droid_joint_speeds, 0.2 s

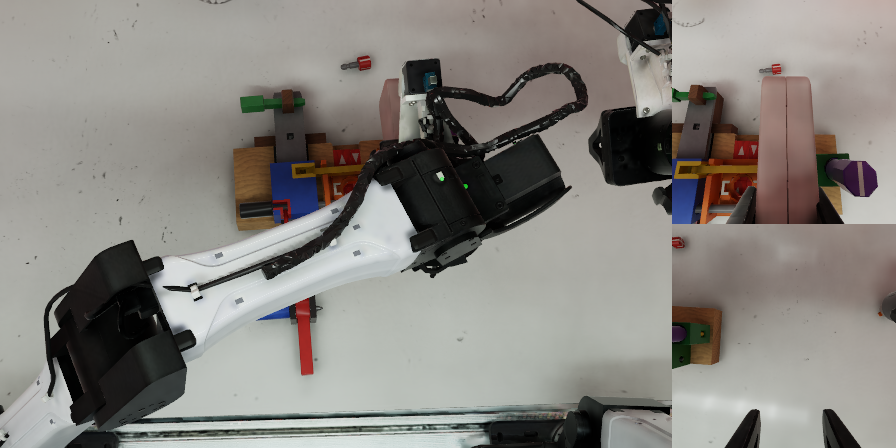R joints -4 74 71 -63 -5 -11, 291 -313 201, 41 5 -91, 13 -99 0, 40. L joints -66 130 119 -60 -42 -63, 308 -111 148, 70 5 -71, 8 -100 0, 31. Camera 0 0 854, 31 -5 -95, -3 -100 4

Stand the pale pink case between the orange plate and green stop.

[0.00, 0.00, 0.00, 0.00, 0.00, 0.00, 0.56, 0.00, 0.01, 0.01, -0.02, 0.00, -0.01, 1.00]
